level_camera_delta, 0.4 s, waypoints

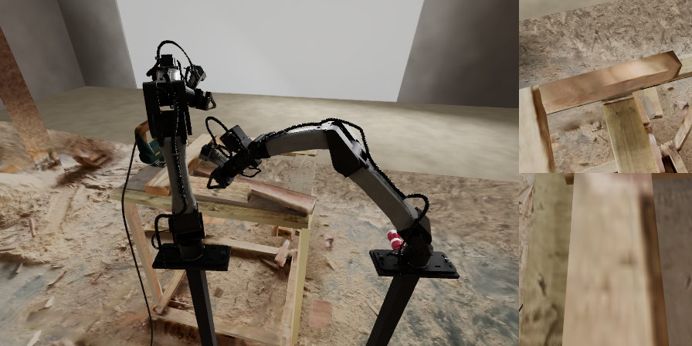R -164 488 761, -72 67 19, 27 2 96, 44. L -216 278 1000, 43 50 75, 86 0 -50, 94. Camera 1292, 0 51 86, 100 0 0

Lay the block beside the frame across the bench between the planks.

R468508501502494508456 L499505501498499500501
